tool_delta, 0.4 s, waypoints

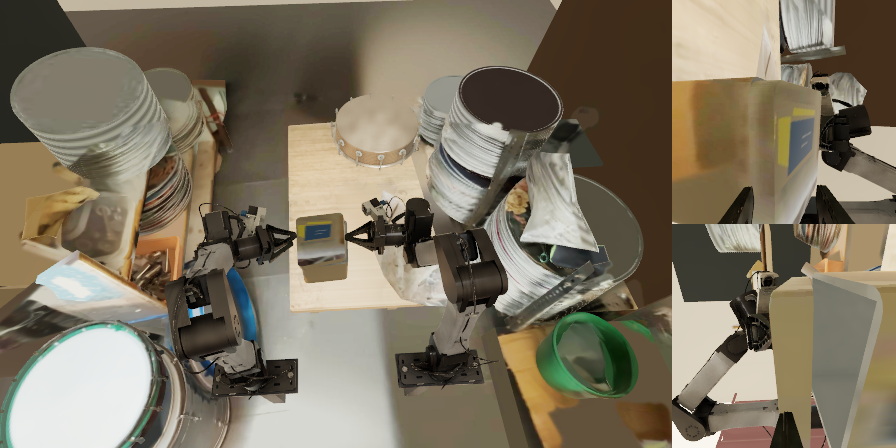R 31 818 456, -100 5 -3, 5 100 -2, 0. L -124 822 452, 89 27 37, 29 -96 2, 41. Camera 964, 0 85 52, 100 1 0

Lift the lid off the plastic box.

R504501502500500501500 L500500500500500500499
